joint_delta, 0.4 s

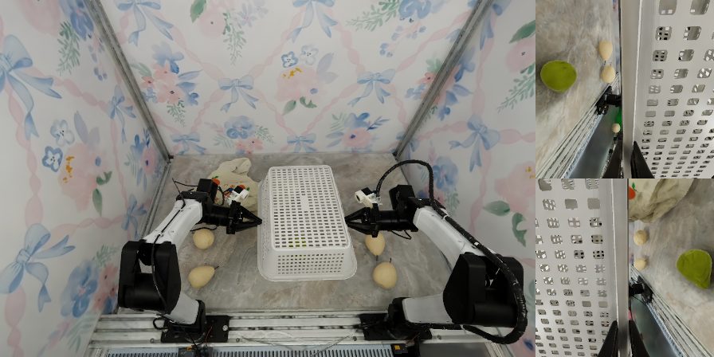R joints -5 81 55 -58 -78 5, 249 -160 215, 10 97 -20, 0 -20 -98, 8. L joints -5 88 61 -55 77 -8, 253 114 211, -7 -97 -21, 0 -21 98, 8. Camera -114 80 865, 64 0 -77, -1 -100 -1

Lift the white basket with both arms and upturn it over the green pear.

R503511468527537481494 L494490445574468475494
